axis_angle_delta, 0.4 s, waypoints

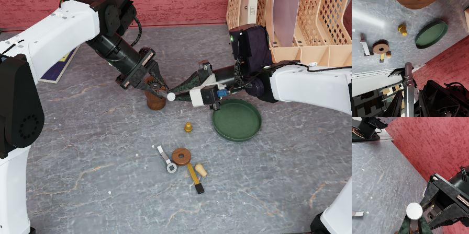R 298 -11 190, -9 97 -22, 64 22 74, 9. L 332 15 162, -27 -67 -69, 63 -67 40, 24. Camera -117 4 714, 56 -3 -83, -5 -100 0

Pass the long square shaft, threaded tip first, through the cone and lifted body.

right position: 5.2 -1.1 2.8; rotation: -0.21 0.95 -0.24 20.9; gripper: 0.0
left position: 1.2 2.7 2.5; rotation: -0.29 -0.89 -0.35 11.5; gripper: 3.0
